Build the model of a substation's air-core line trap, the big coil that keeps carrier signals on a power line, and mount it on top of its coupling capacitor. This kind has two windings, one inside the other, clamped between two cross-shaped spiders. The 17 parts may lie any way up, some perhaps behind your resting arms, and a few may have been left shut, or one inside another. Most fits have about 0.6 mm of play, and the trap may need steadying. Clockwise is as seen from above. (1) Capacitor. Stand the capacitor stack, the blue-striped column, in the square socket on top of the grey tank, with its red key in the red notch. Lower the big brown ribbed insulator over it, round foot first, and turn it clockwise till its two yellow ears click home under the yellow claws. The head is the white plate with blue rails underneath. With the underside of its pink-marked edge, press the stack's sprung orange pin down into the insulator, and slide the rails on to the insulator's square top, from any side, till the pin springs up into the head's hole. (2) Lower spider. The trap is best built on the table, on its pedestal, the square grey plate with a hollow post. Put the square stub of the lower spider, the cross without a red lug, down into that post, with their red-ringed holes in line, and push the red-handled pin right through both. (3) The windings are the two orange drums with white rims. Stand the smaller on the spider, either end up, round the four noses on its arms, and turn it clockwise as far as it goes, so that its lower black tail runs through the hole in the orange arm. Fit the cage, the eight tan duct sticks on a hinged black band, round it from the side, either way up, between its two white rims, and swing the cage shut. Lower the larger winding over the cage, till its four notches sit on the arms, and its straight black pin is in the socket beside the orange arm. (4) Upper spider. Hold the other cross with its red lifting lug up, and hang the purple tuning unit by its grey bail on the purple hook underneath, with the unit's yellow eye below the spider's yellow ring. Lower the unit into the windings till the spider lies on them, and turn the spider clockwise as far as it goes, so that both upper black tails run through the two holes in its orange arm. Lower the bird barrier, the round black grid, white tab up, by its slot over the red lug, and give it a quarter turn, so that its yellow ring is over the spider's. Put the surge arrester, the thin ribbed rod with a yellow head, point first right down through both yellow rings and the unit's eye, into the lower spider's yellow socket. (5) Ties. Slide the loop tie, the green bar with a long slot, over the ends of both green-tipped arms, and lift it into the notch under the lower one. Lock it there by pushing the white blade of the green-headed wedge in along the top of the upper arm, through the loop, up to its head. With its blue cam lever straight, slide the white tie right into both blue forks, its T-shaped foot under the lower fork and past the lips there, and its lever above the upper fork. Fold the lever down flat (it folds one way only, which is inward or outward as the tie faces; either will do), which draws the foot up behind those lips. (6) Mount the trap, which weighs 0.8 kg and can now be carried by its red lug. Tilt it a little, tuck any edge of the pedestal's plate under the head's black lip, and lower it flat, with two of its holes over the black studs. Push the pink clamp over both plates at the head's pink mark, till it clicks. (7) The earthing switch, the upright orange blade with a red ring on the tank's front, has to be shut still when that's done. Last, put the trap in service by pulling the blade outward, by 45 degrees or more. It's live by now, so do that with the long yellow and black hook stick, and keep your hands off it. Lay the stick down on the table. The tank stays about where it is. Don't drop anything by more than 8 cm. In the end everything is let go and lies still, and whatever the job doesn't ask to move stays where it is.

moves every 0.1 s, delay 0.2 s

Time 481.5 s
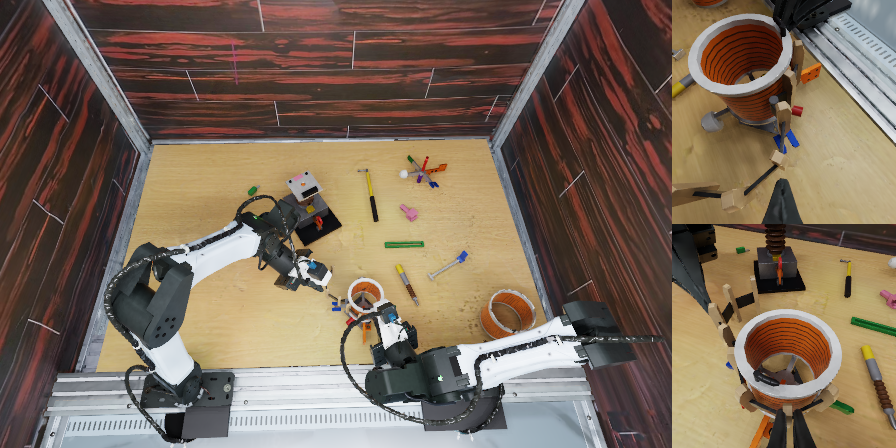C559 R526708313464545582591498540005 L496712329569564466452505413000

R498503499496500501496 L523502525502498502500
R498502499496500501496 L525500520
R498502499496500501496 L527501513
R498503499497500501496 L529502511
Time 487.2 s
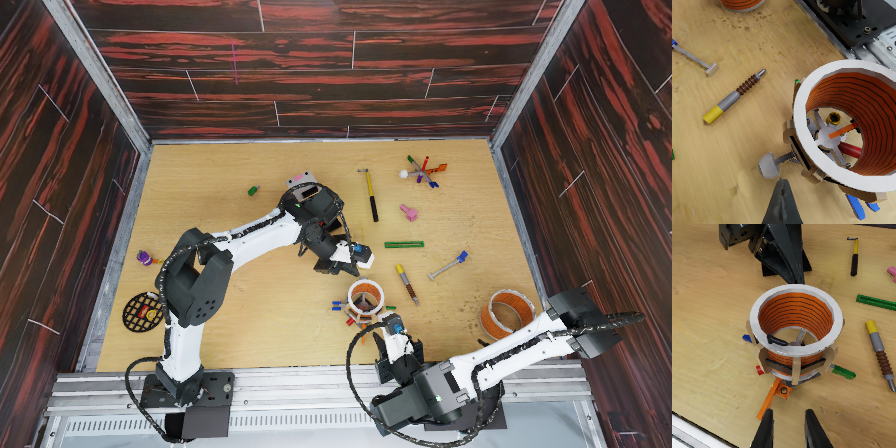C559 R527707305464552577591504541020 L517712339566568468455502411000

R504494504506500498500 L497482499501501496500
R504494504506500498500 L498483499501501496500
R504494504506500498500 L497483499501501496500
R505494505505500498500 L498483499501501496500
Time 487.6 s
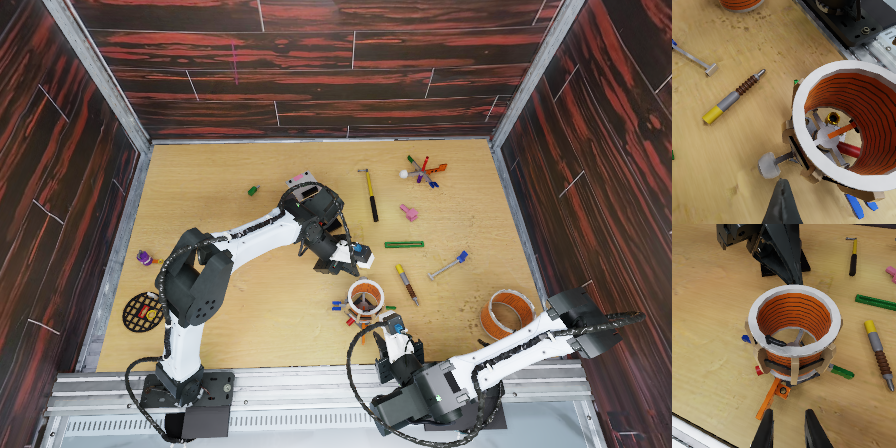C559 R527707305464552577591504540020 L517712339566568468455502411000

R504494505505500499500 L497483499501501496500
R504494505506500498500 L498483499501501496500
R504495504506500498500 L498483499501501496500
R504495504506500498500 L497483499501501496500
R504495504506500498500 L497483499501501496500
R504494505506500498500 L497483499501501496500
R504494505505500498500 L498483499501501496500
R504494505505500498500 L498483499501501496500
R504495504506500498500 L498484499501501496500
R504495503506500498500 L499486498501501496500
R504495504506500498500 L499486499501501496500
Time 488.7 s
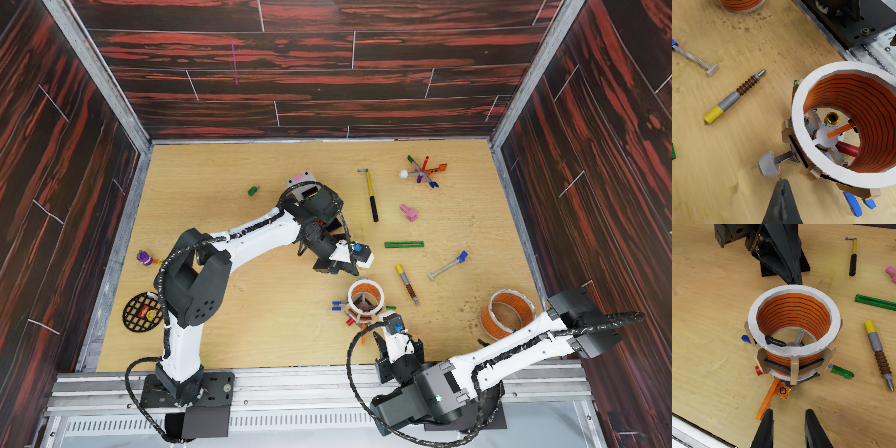C559 R527707305464552577591504540020 L516711339566568468455502411000

R504494505505500498500 L499486499501501496500
R504494505506500498500 L499487499501501496500
R504494504506500498500 L499487498501501496500
R504495504506500498500 L499487498501501496500
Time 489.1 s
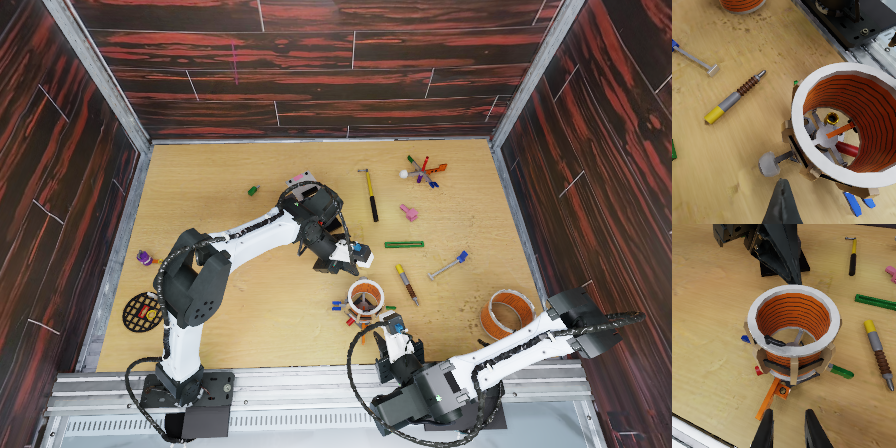C559 R528707305464552577592504540020 L516710339566568468455502411000

R504494504506500498500 L499487498501501496500
R504494505506500498500 L499488499501501496500
R504494505506500498500 L497482498501502494500
R504494505506500498500 L495476497502503493500
R504494504506500498500 L496481497501503494500
R504494504506500498500 L497487496500502497500
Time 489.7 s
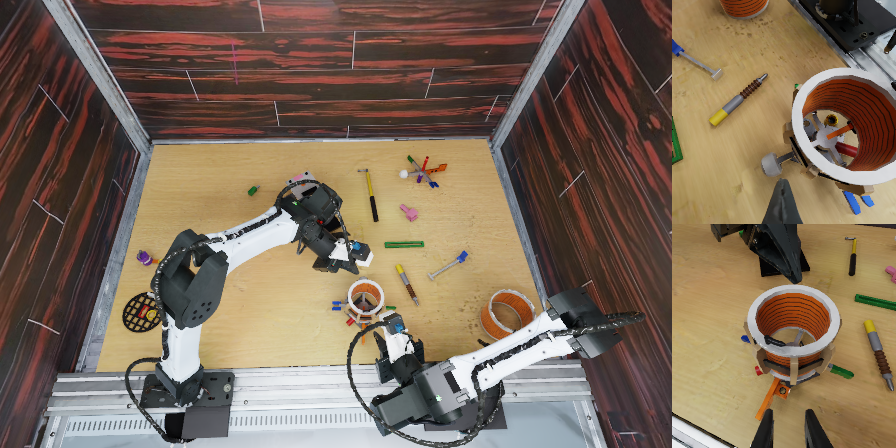C559 R528707305464552577592504540020 L516708340568567469455504411000

R504495504505500499500 L498495496
R503495503504500499500 L498497497
R502495503504500499500 L499498498
R502496503504500499500 L499499498
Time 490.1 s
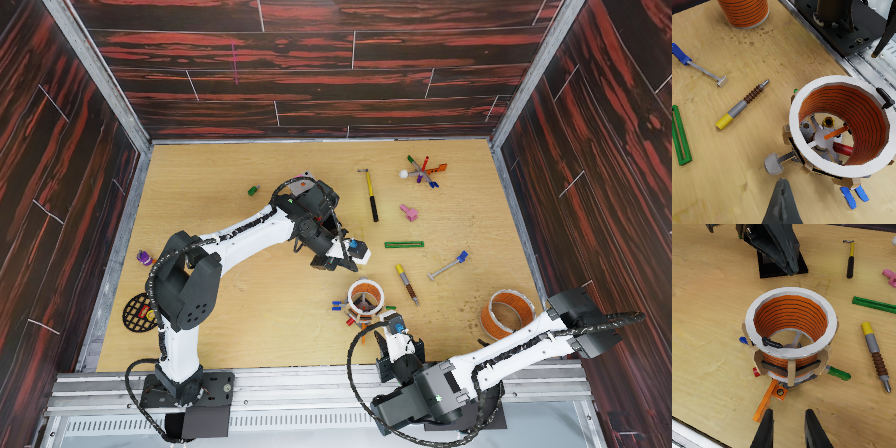C559 R528707305464551578592503540020 L516705339569565469454506411000

R502496503504500499500 L499498498
R502496503504500499500 L499498498
R502495503504500499500 L499498498
R502495503504500499500 L499498498
R502495503504500499500 L499498498
R502496503504500499500 L499498498
R502496503504500499500 L499499498
R502496503504500499500
R502496502503500499500
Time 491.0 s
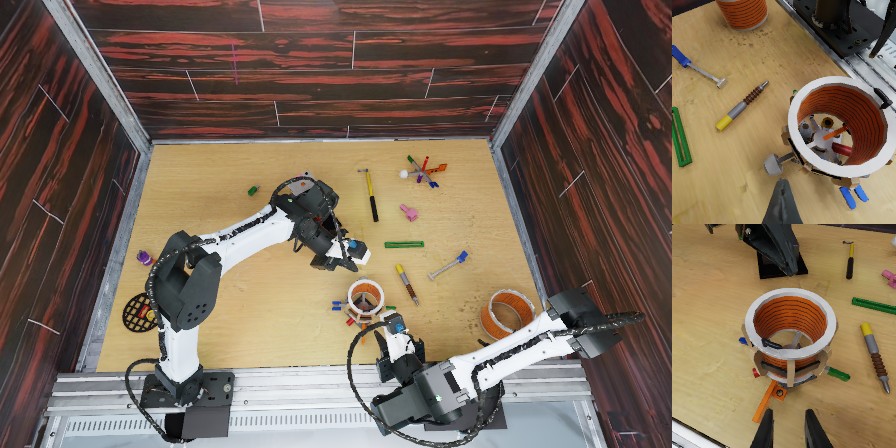C559 R528706305464551578592503540020 L516705339569565468453507412000

R502497502503500499500
R502497502503500499500
R502497502
R502497502
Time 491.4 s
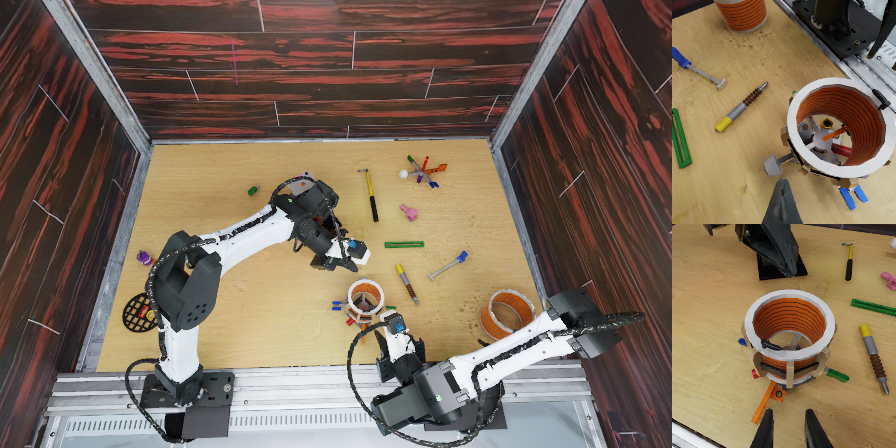C559 R528706305465550579592502540020 L516705339569564468453507412000

R502497502
R502497502
R502497502
R501498501
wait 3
